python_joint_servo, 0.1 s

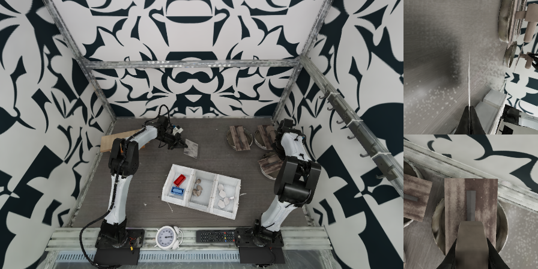R joints -19 103 81 -53 18 48, 352 -478 124, 14 -37 -92, -94 -35 0, 28. L joints -16 137 110 -47 53 -19, 454 37 72, -6 -81 -58, -3 -58 81, 2. Camera -121 -54 897, 63 0 -78, -1 -100 0
right.servo_j([-0.327, 1.789, 1.419, -0.929, 0.310, 0.839])
right.gripper.move(0.028)
left.servo_j([-0.281, 2.399, 1.922, -0.822, 0.931, -0.336])
left.gripper.move(0.002)

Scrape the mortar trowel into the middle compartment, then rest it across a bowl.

right.servo_j([-0.329, 1.811, 1.375, -0.868, 0.294, 0.841])
right.gripper.move(0.000)
left.servo_j([-0.282, 2.424, 1.918, -0.798, 0.914, -0.332])
left.gripper.move(0.000)
